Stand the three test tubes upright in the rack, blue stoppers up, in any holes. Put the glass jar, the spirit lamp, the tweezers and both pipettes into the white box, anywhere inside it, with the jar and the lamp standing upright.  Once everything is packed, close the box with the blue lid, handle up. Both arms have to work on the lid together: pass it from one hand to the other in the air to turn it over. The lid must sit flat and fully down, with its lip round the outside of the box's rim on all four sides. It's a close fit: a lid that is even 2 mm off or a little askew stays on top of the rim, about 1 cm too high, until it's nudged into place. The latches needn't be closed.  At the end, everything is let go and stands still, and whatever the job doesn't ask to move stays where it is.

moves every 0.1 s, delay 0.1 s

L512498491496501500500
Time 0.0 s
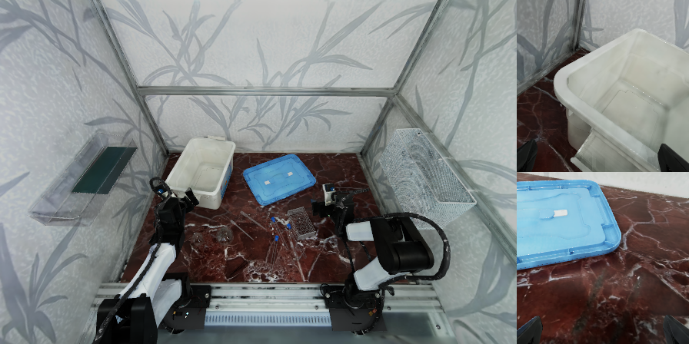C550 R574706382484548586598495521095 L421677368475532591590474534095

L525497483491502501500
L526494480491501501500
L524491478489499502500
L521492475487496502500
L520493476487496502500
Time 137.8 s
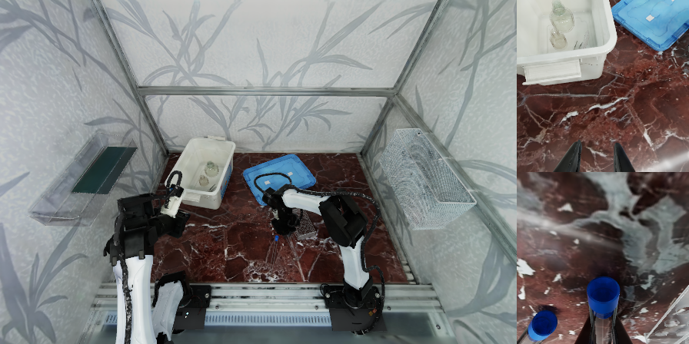C550 R532719341512597478593497537014 L439659335524571567594501466026

R499485501502499501500
R498469504505499502500
R498458508511500504500
R497449512517501507500
R499447513522503508500
R502452512524504508500
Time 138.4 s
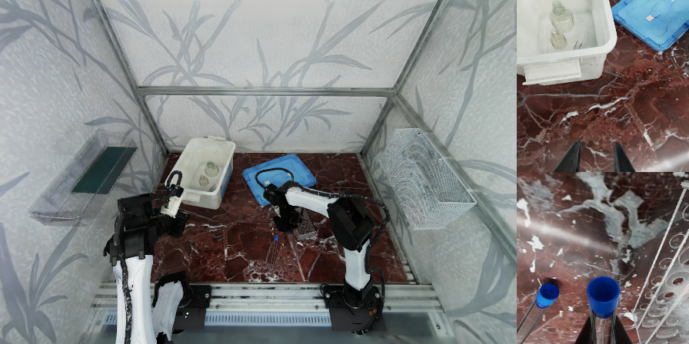C550 R533710343510598485593496536014 L439659335524571567594501466026

R504460510525505507500
R503464512527505507500
R501464516530505508500
R499462519532506509500
R499461521532506510500
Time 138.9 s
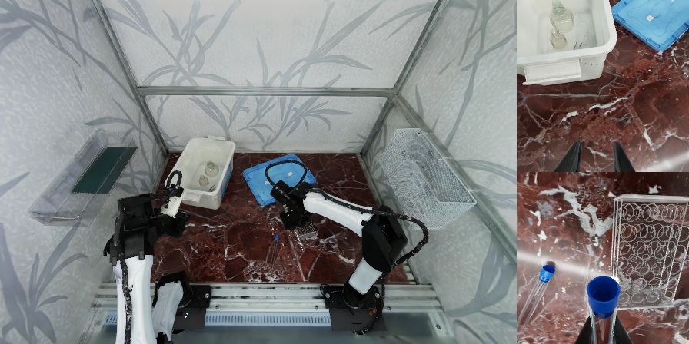C550 R537697343507599512595490531014 L439659335524571567594501466026

R498460523533506511500
R499462523533507511500
R498462523534507511500
R495470520526505510500
R492476518519504509500
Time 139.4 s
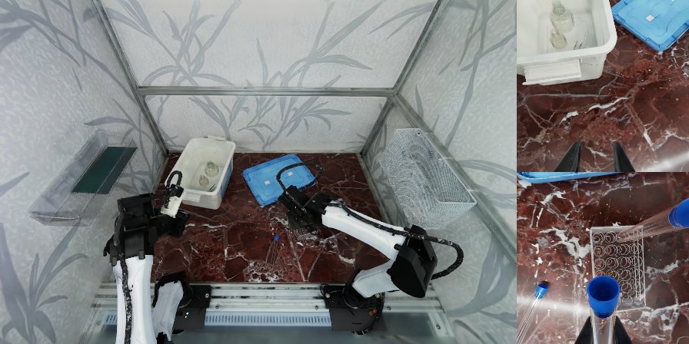C550 R541688346503591541596486523014 L439659335524571567594501466026

R490481516513503508500
R490485513511502508500
R490486511509501507500
R490486510509501507500
R490485510509501507500
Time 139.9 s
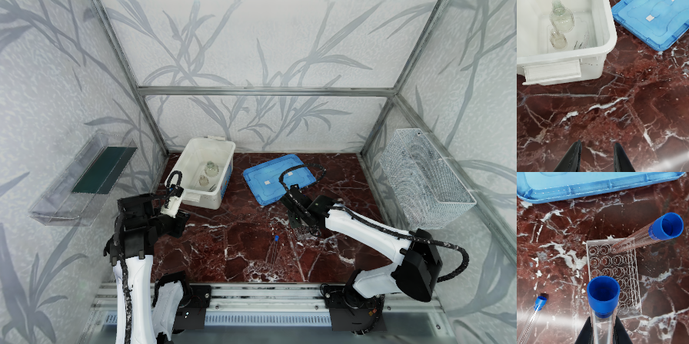C550 R541686348503588547597486520014 L439659335524571567594501466026

R490485510509501507500
R490485509508501507500
R490486509508501507500
R490486509508501507500
R490486509508501507500
R490486509508501507500
R490485509508501507500
R491486508507500507500
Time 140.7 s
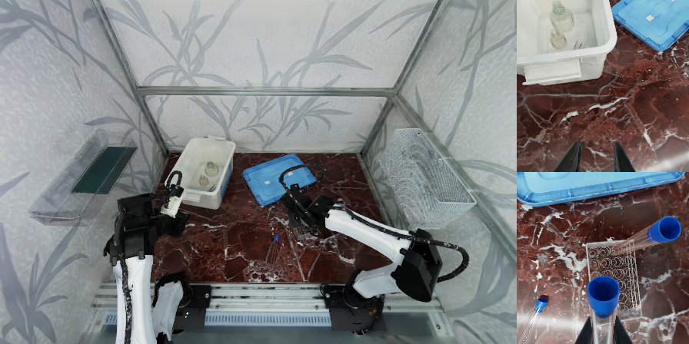C550 R541686349503587549597487519014 L439659335524571567594501466026

R493488506506500506500
R494491505505500505500
R495492504504500504500
R496493504504500503500
R496494504503500503500
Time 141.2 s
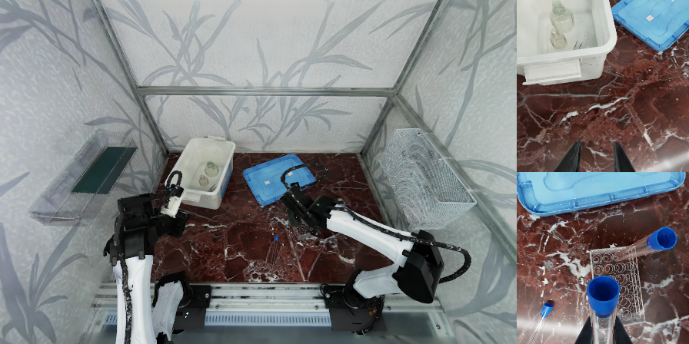C550 R540684350500586551598489519014 L439659335524571567594501466026

R496494504503500503500
R496494504503500503500
R496494503503500503500
R496494503503500503500
R496494503503500503500
R496494503503500503500
R496494503503500503500
R497494503503500503500
R497495502503500503500
R497495502503500502500
R497495502502500502500
R497495502502500502500
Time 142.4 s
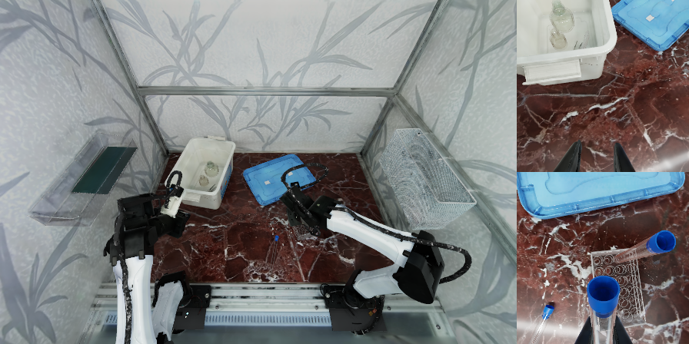C550 R539684350500585552598489518014 L439659335524571567594501466026

R497495502502500502500
R498495502502500502500
R497495502502500502500
R497495502502500502500
R497496502502500502500
R498495502502500502500
R498496502502500502500
R500490505510502504500
R503485508518503506500
R505481510524505507500
R504478514528506508500
R503477518530506509500
R503479519530507509500
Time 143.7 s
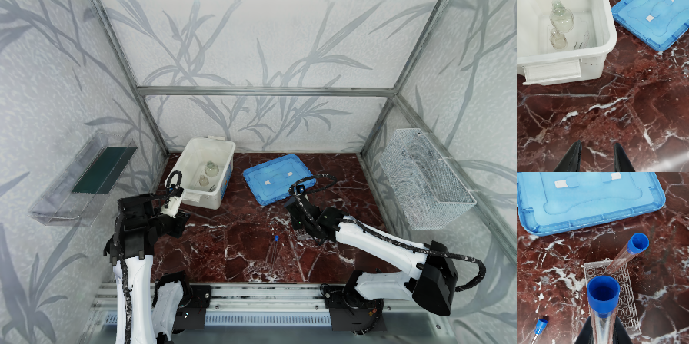C550 R542682350499574568598489514014 L439659335524571567594501466026

R503477519531507510500
R502473519532506510500
R502472518531506510500
R502471517531506510500
R500473515528505510500
